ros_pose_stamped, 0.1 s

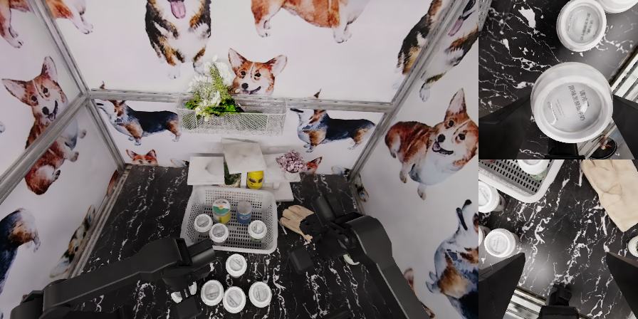R 171 -236 241, 23 10 -97, 41 -91 0, 82. L 91 133 160, 1 0 -100, -88 -47 -1, 69. Camera -91 -11 893, 69 -1 -72, 1 -100 3
right_pose: {position: {x: 0.1713, y: -0.2356, z: 0.2412}, orientation: {x: -0.970, y: -0.209, z: -0.122, w: 0.026}}
right_gripper: {position: 0.0816}
left_pose: {position: {x: 0.0915, y: 0.1330, z: 0.1603}, orientation: {x: -0.856, y: 0.517, z: -0.003, w: 0.001}}
left_gripper: {position: 0.0690}

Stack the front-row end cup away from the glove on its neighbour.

right_pose: {position: {x: 0.1713, y: -0.2355, z: 0.2412}, orientation: {x: -0.970, y: -0.209, z: -0.122, w: 0.026}}
right_gripper: {position: 0.0823}
left_pose: {position: {x: 0.0913, y: 0.1333, z: 0.1625}, orientation: {x: -0.856, y: 0.517, z: -0.002, w: 0.002}}
left_gripper: {position: 0.0650}
